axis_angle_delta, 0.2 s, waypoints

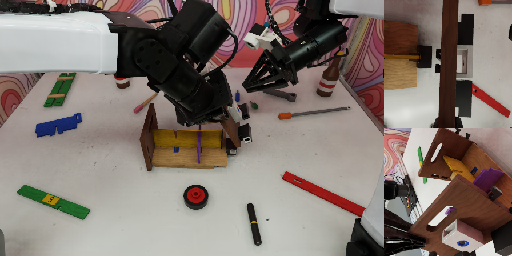R 330 -149 194, -13 82 -56, 46 -45 -76, 19. L 258 -82 173, 37 -50 -79, -4 -85 52, 10. Camera -127 -34 495, 74 2 -68, 0 -100 -3

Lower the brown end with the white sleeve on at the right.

right position: -0.7 -1.1 -0.6; rotation: -0.04 -0.81 0.59 13.6; gripper: 1.9
left position: -0.2 -0.3 0.3; rotation: 0.95 -0.30 0.01 3.9; gripper: 0.0
